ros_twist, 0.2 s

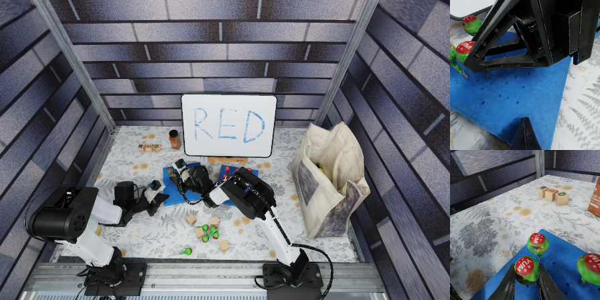R 372 154 66, 49 83 -28, 82 -55 -18, 25. L 293 182 30, 55 -67 -50, -79 -61 -5, 0. Camera -142 -76 873, 64 0 -77, 0 -100 0

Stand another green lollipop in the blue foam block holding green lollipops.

right_twist: {linear: {x: -0.008, y: -0.008, z: -0.041}, angular: {x: -0.07, y: 0.07, z: 0.00}}
right_gripper: {position: 0.035}
left_twist: {linear: {x: 0.000, y: 0.003, z: 0.000}, angular: {x: 0.00, y: 0.00, z: 0.00}}
left_gripper: {position: 0.000}
